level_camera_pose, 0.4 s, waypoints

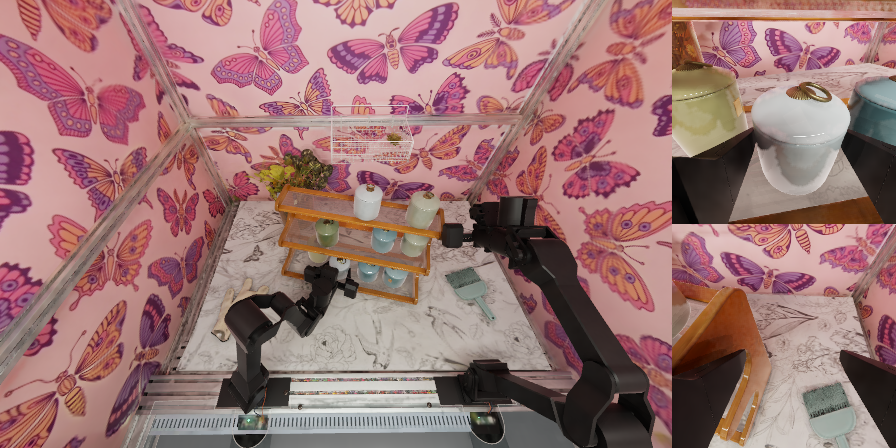R 360 522 405, -4 65 76, 100 1 5, 86. L 1 734 401, 36 25 90, 93 0 -37, 71. Camera 800, -1 77 63, 100 1 0
R590630351496565576600501505086 L500684350536525590593500463071

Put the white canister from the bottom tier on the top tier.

L501680350536523590593500463057
